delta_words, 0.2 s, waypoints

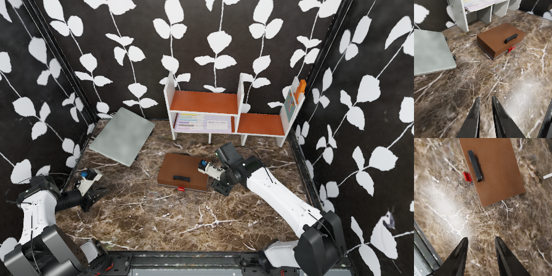R 50 726 379, -34 90 27, 47 -9 88, 45. L -380 734 355, 58 58 57, 71 -2 -70, 21. Camera 882, 1 76 65, 100 -2 0

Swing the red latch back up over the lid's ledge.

R right 12 down 6 near 5 tipnear 3 cw 1 tipleft 1 open 1 L right 0 tipaway 0 close 1
